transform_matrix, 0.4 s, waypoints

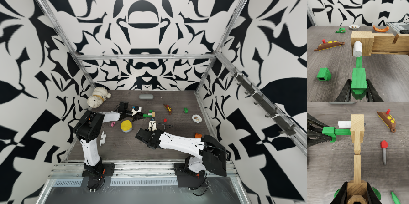R 233 -58 127, 70 -4 -71, -4 -100 1, 26. L 363 16 92, -4 -97 -26, -100 3 1, 21. Camera -54 -57 801, 63 -1 -78, -1 -100 1
right matrix: 0.710 -0.044 0.703 0.233 -0.027 -0.999 -0.036 -0.058 0.704 0.006 -0.710 0.127; gripper: 0.026
left matrix: 0.006 -0.999 -0.036 0.363 -0.259 0.034 -0.965 0.016 0.966 0.015 -0.259 0.092; gripper: 0.021

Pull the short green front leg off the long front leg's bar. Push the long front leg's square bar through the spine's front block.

right matrix: 0.709 -0.039 0.704 0.233 -0.026 -0.999 -0.029 -0.058 0.705 0.002 -0.710 0.127; gripper: 0.000
left matrix: -0.002 -1.000 -0.031 0.363 -0.261 0.030 -0.965 0.014 0.965 0.006 -0.261 0.093; gripper: 0.000
